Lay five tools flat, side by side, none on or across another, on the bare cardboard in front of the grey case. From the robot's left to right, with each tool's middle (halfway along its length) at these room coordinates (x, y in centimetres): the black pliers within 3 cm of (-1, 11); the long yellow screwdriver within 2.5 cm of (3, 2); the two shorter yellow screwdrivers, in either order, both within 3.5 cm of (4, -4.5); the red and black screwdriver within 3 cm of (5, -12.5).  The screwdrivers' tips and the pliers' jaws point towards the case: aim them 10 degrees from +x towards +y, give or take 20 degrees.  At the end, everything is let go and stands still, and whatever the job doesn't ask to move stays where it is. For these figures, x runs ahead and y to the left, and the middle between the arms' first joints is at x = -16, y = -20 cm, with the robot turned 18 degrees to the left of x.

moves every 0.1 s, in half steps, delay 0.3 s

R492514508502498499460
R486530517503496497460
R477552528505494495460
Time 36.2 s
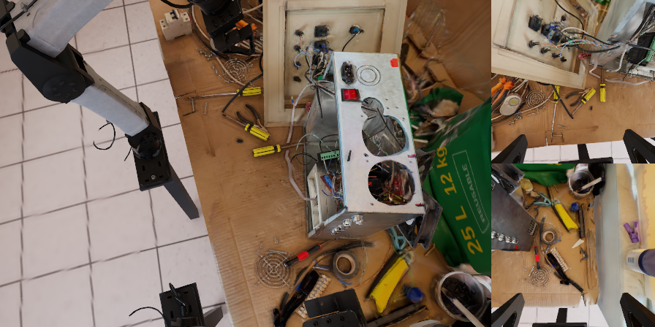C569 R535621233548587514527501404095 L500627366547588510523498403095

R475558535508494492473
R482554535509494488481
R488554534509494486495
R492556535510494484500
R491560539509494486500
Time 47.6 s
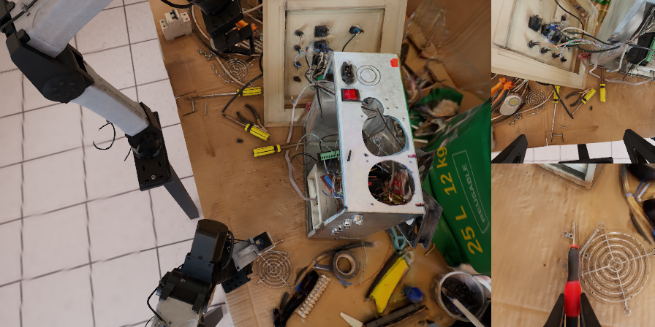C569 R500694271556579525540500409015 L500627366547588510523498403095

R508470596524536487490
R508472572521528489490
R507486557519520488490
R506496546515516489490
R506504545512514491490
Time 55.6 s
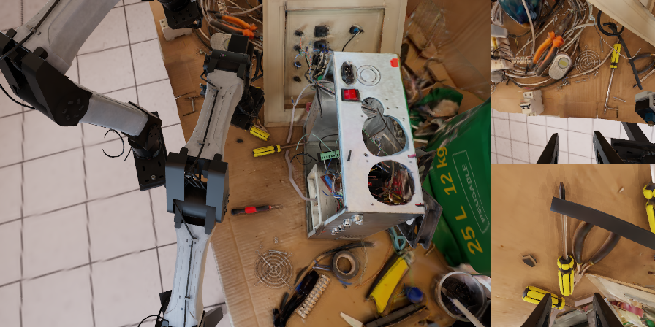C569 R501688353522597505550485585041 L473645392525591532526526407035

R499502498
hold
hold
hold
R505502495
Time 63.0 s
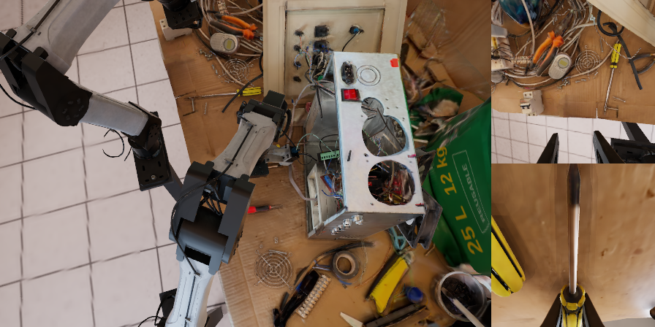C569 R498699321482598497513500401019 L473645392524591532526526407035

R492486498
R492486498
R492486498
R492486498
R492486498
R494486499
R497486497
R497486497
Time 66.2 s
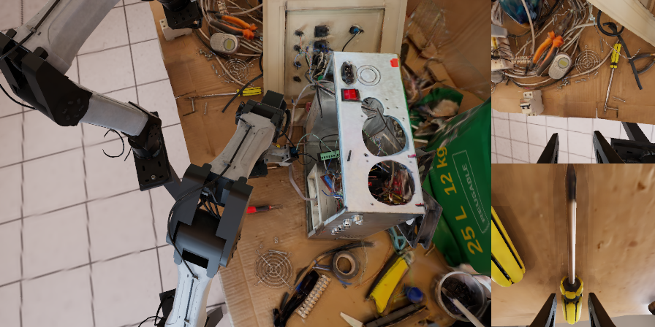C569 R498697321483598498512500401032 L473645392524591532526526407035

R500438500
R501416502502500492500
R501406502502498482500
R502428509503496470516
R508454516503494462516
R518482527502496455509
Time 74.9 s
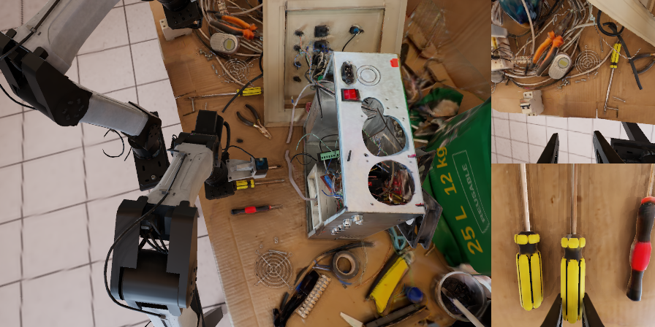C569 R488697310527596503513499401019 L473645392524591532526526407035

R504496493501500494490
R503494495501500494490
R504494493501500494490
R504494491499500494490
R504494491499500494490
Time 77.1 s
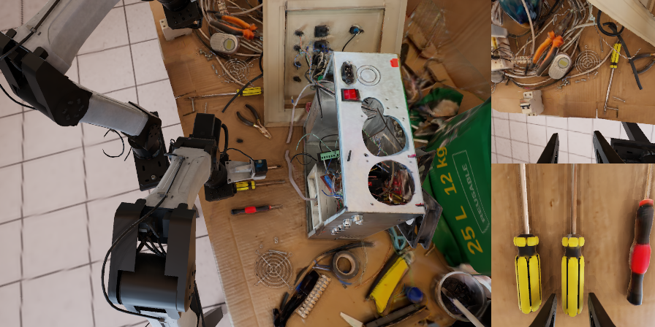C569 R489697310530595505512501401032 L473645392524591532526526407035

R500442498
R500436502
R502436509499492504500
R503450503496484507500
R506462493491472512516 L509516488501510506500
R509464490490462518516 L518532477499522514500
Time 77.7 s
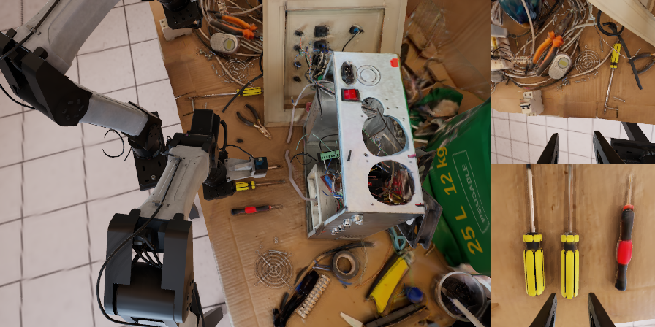C569 R489690310530595505512501401032 L473645392524591532526526407035

R514466491491458521509 L526548467497534520500
R516466493493454521500 L531554466499540522500
R507476497486422515500 L530556468498542524500
R499486504482390508500 L532558470500544525500
R496492509477366503500 L531556472501544523500
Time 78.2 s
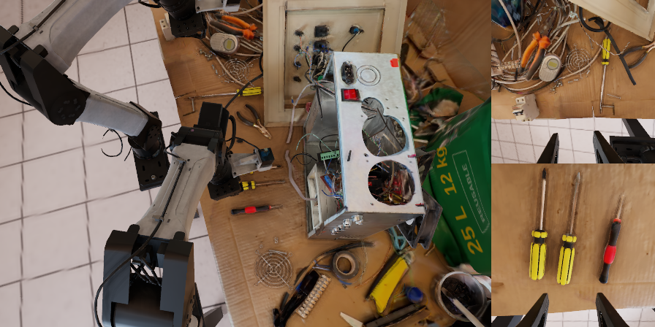C569 R492683307523597505530497405047 L476651387522594526511524404035

R497494512475354500500 L532556470499544522500
R499494512476348498500 L532556470499544520500
R499494514476346498500 L534556471497546520500
R499494514476344498500 L532558468496546518500
R501494515476344498500 L532556468496548518500
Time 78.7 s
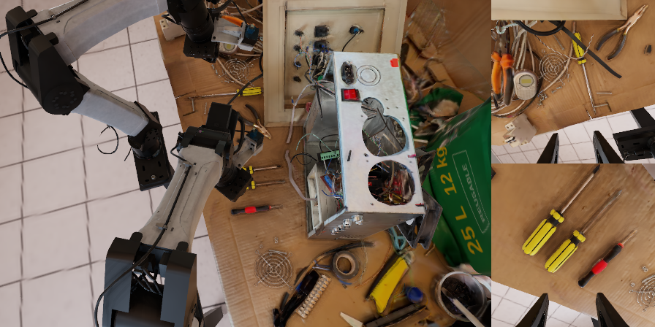C569 R492681307519598504580487442047 L482661379515597517483520403035

R501494513476344498500 L532560467494548517500
R499494512476344498500 L533560465494550515500
R501494513476344498500 L533562465492550515500
R501494513476344498500 L531562464491550514500
R506488508483374504500 L529564466487550511500
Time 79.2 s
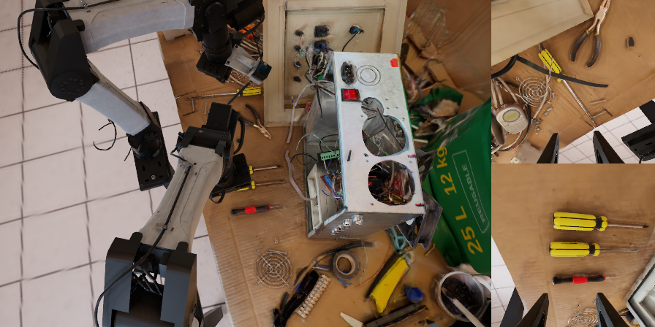C569 R492681308518598502590482540047 L489674371506599509451511414035

R512484503491406510500 L524562467488546509500
R512482501497440514500 L517548473488538507500
R510480502501456515500 L513540478491528504500
R503482505503464515500 L508536483493520503500
R501486504502468517500 L504538482495516503500
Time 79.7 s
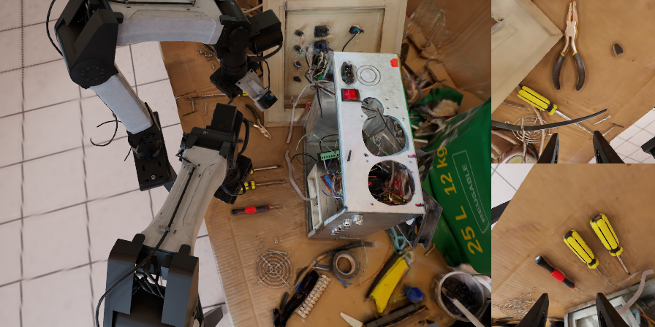C569 R494680307517599502543491590047 L494685365500600501428501430035

R501486504502474517500 L502536484495512505500
R501486506503478515500 L501530486495510503500
R496488507505484514500 L501522488495508503500
R499490506505482514500 L499514487495506503500
R501488502505480515500 L496510489497504503500
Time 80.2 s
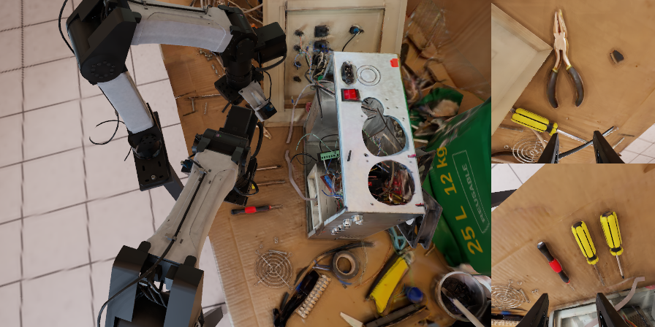C569 R496679306512599503528494596047 L496691364499600500423499436035

R505488497504476517500 L494508488497504503500
R504488499504476517500 L493508488497504503500
R499488504505480515500 L493508488497504505500
R494490509506486512500 L493506488497504505500
R491490510506490510500 L496504493
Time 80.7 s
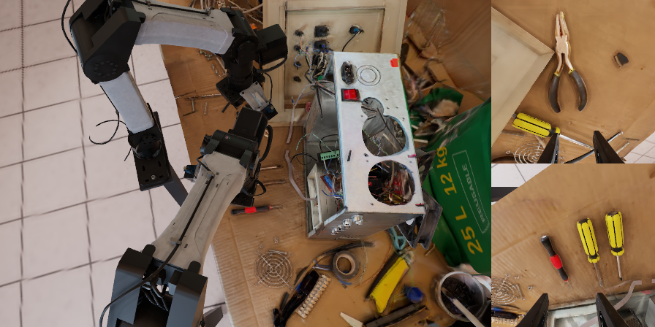C569 R497678304508600503520495598047 L497692364500600500422500437035

R493492511506494510500 L495502495
R493492511506496510500 L495502497
R496494509504498507500 L495500497
R499496506503500505500 L496500499
hold
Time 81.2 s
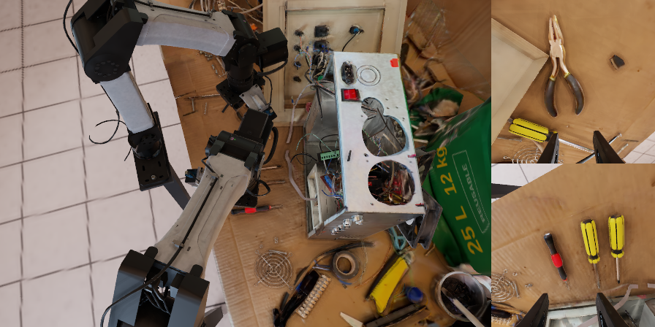C569 R497677304505600504514495599047 L496693363499600499421499439035

hold
hold
hold
hold
L502504499
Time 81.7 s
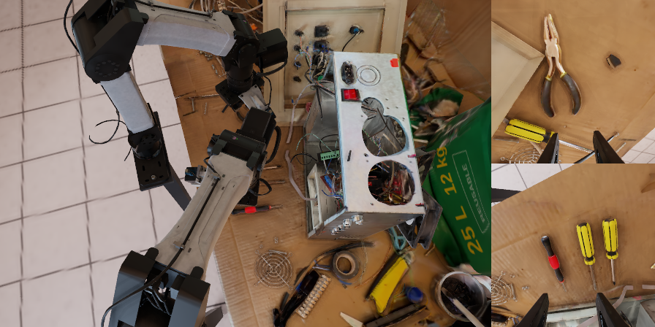C569 R497677305502600506513494599047 L496693362498600498421497439035

L503510495
L504514493
L504518491
L506520493501500496500
L509516496
L509516498
L510516500
L511520498
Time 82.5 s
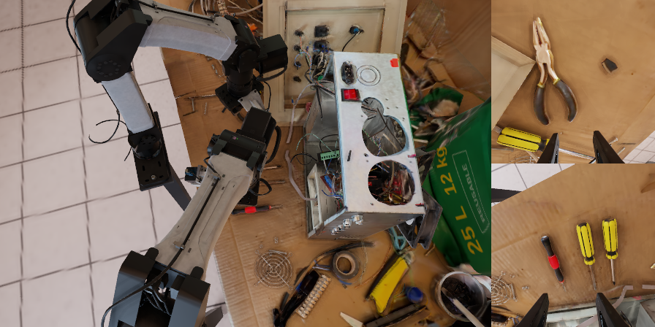C569 R497677305502600506513494599047 L495696360496600497420495441035

L511522498501498496500
L511520498
L510516500
L510516500
L510518502
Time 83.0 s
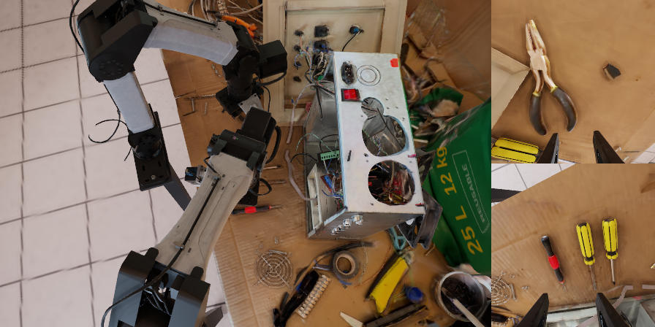C569 R497677305502600506513494599047 L495698360496600497419495441035

L508520502
L508520502
L508520502
L510516502
L510516502
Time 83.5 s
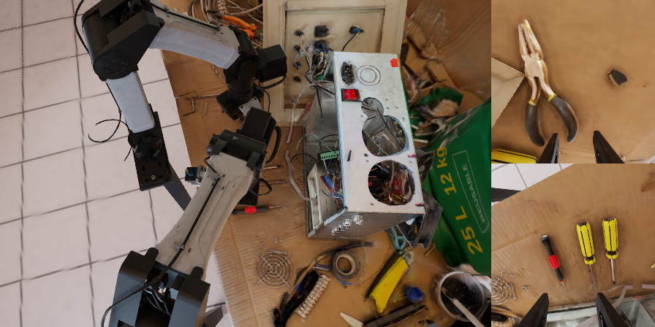C569 R497677305503600506513494599047 L495702360496600497419495442035

L510516502
L508518502
L508518502
L508518502
L508520502
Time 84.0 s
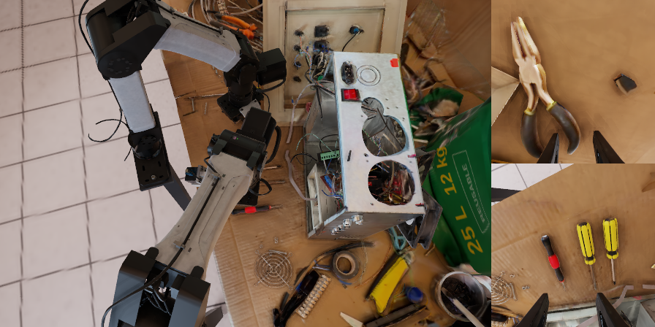C569 R497677305503600506513494599047 L495705360497600497419496442035

L500500500500500500500
L500500500
L502498500
L502496500
L502496500
L502496500500500498465
L502498500500500498465
L502498500500500498485
L504498501500500498487
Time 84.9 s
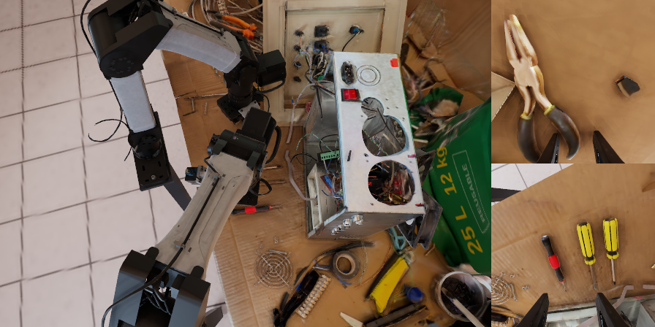C569 R497677305503600506513494599047 L495705360496600497419496442016

L504498501500500498487
L504498501500500498487
L504498501
L504498501
L503498503
L503498503
L503498503
L503498503
L503498503
L504498501
hold
L504498501
L503498503
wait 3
L502478500
L502460500
L500444500
L494440499
L475458482499482506490
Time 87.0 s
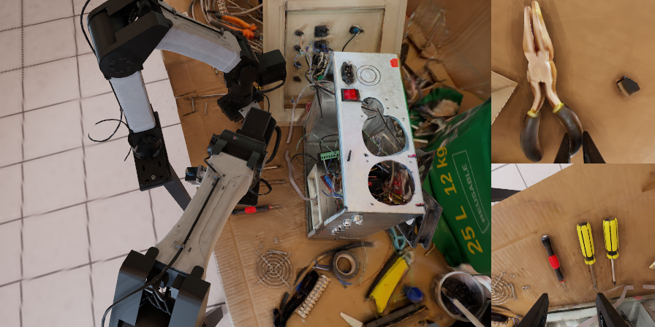C569 R497677305503600506513494599047 L496703360497600498419497442014

L461474466496466507490
L449492455496452507490
L443504452496444509490
L442512451496440509490
L447514455496436507490
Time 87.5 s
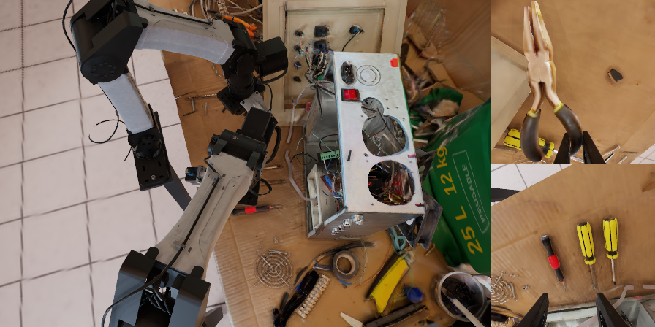C569 R497677305503600506513494599047 L496694358502600499425501434014

L449514455499434506490
L452512458499434506490
L454512458499432504490
L454512460501432506490
L454516467501432506490
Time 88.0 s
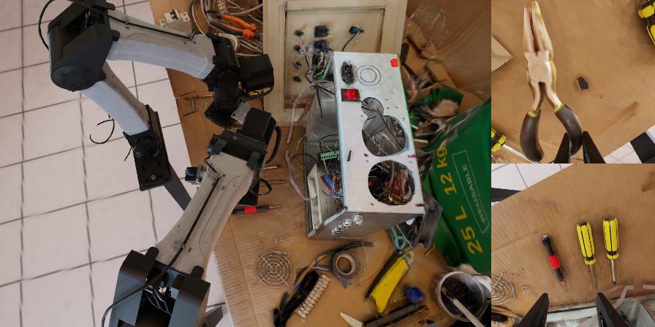C569 R497677305503600506513494599047 L488695349501600498450499414014

L456518475501432506490
L474518504501432506490
L494516525501434504490
L504512528503450505490
L510516529503456505490
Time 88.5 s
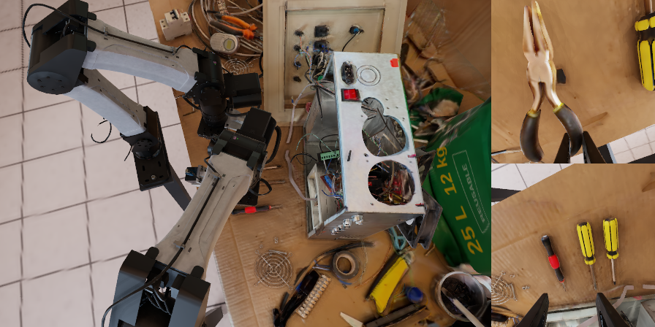C569 R497677305503600506513494599047 L482697344502600497483498401014

L516514528504460501490
L519512531504462499490
L516510528504468499490
L513512522504478501490
L510516517504486501490
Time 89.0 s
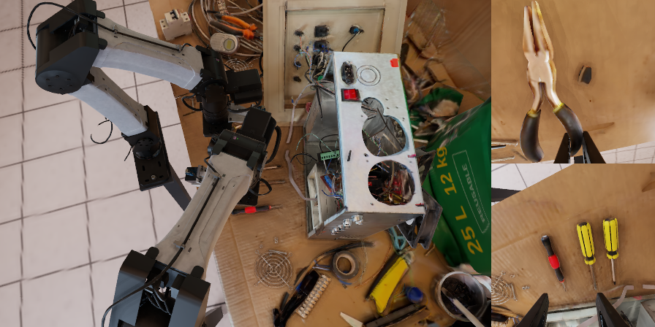C569 R497677305503600506513494599047 L483699348501600497508497400014

L507520514504490501490
L505522514504492501490
L503524513504492501490
L495522511503494503490
L491518510503494505490
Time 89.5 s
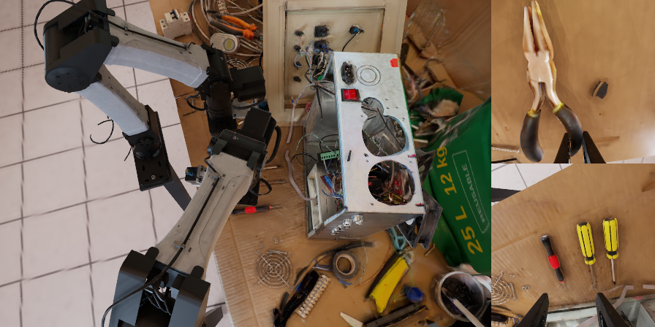C569 R497677305503600506513494599047 L485701350502600498517497401014

L488516507503494507490
L486514507503494507490
L486514507503494507490
L486512507503494507490
L486512505503496507490
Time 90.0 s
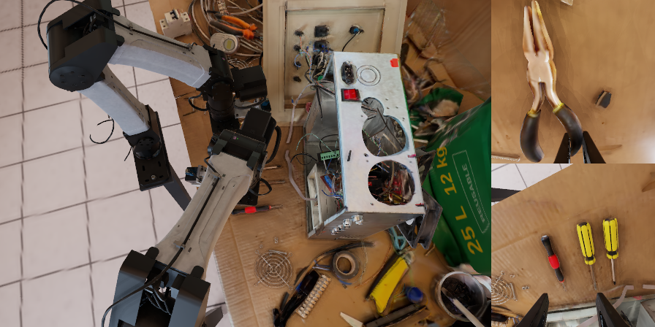C569 R497677305503600506513494599047 L486702351503600498517497402014

L491508504503498505490
L495504505
L497502503
hold
hold
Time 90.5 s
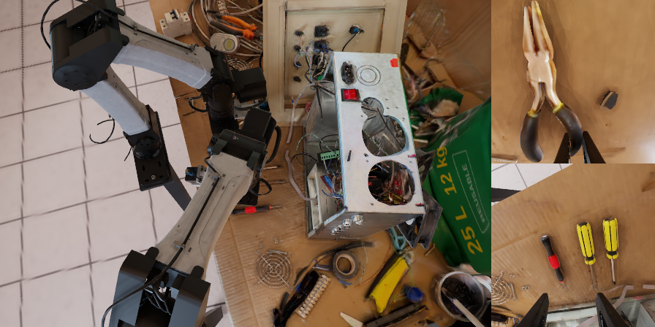C569 R497677305503600506513494599047 L485703351501600498519498402014

hold
hold
L500500500500500500515
L500500500500500500515
L500500500500500500513
hold
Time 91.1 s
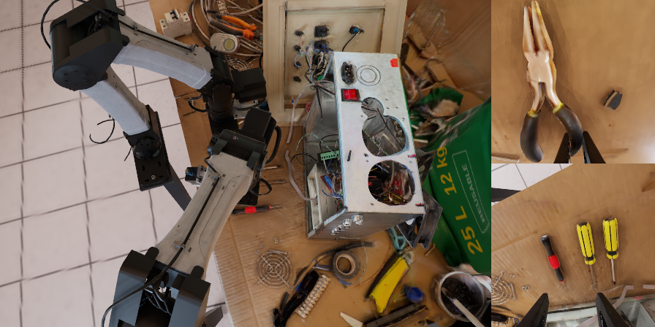C569 R497677305503600506513494599047 L485704352501600499519499402014

hold
hold
L500470498
L500440498
L497414512500500490500
L498400524503502480500
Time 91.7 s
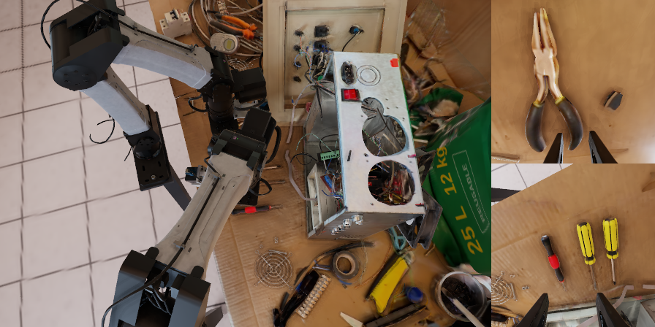C569 R497677305503600506513494599047 L485704352501600499519499402027

L483420547504504472507
L473444562505510470506
L479470546501512478500
L479486546502518476500
L485494548502522472500
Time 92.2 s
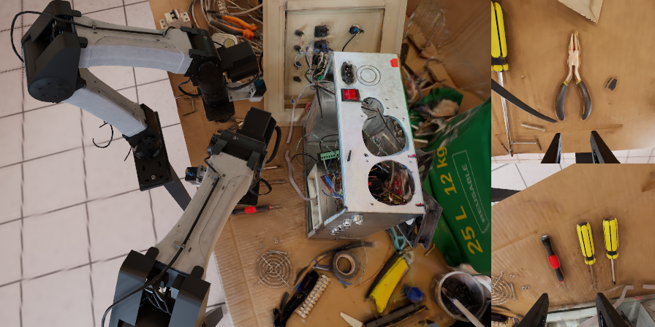C569 R497677305503600506513494599047 L484690358512599503524500403031

L492494543503518470500
L506492545508522467500
L517496541508524467500
L517498543508520467500
L520498539507518469500
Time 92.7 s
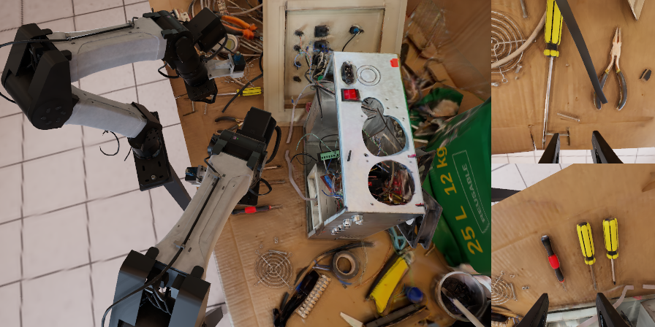C569 R497677305503600506513494599047 L477688370524597504525498403033

L527502525506518475500
L529506517507516481500
L529508509506514485500
L526508510506512485500
L524506510505510487500
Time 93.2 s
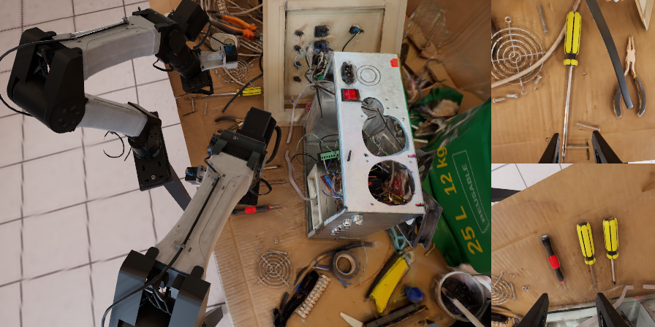C569 R497677305503600506513494599047 L477690377537593505520497402033

L524506512503508486500
L522504511503506486500
L519500508503506488500
L518496504505506489500
L516492504504506491500
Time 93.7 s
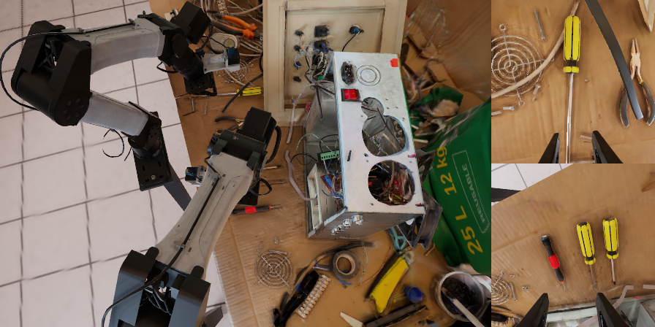C569 R497677305503600506513494599047 L479693378539592505518498402033

L514494501502506490500
L514492501502506490500
L514492501502506492500
L512492501502506492500
L508494500501504494500
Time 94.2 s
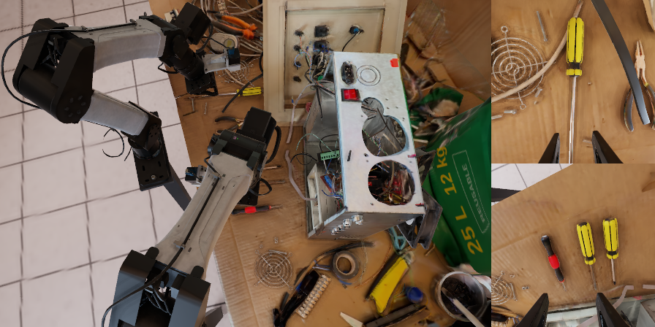C569 R497677305503600506513494599047 L480694379541591505517498401033

L504496501
hold
hold
hold
hold
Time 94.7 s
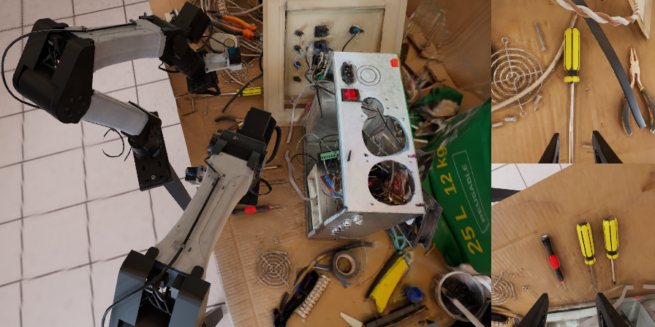C569 R497677305503600506513494599047 L481693379544590505515498401033

L511512505
L521522509500502502500
L521524509
L517528508
L514524509
L515528508502500500500
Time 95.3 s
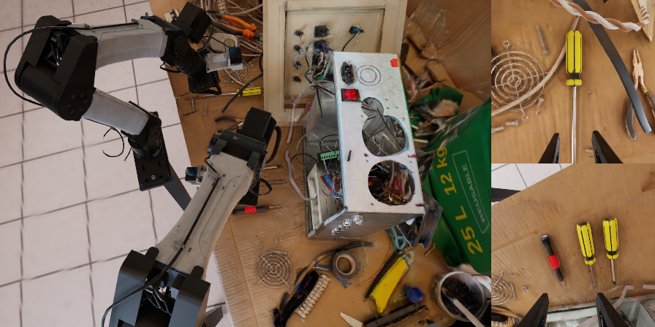C569 R497677305503600506513494599047 L482694380544590504514498401033

L511528505
L509522504
L509520506
L507520504
L506524501
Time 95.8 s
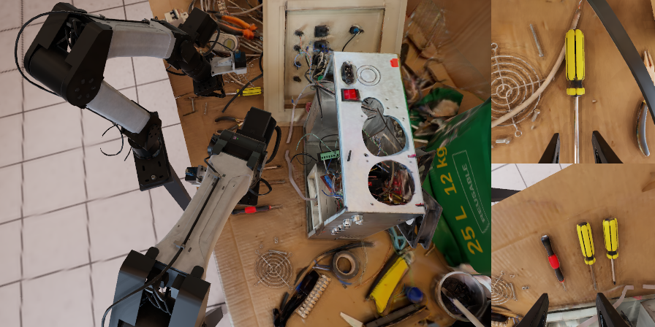C569 R497677305503600506513494599047 L485699381544590504512498401033

L504520499
L504514501
L502510500
L500508500
L500508498
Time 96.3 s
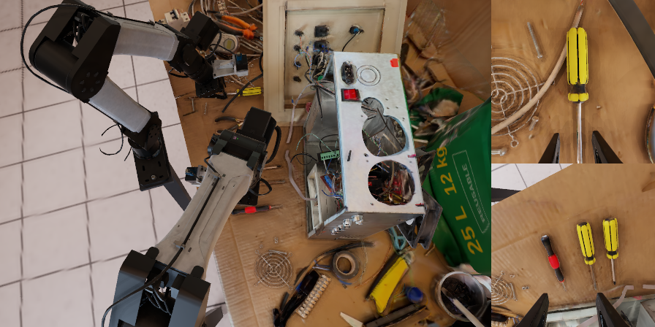C569 R497677305503600506513494599047 L485702381545589504512499401033

L499508498
L499508498
L498506501
hold
hold
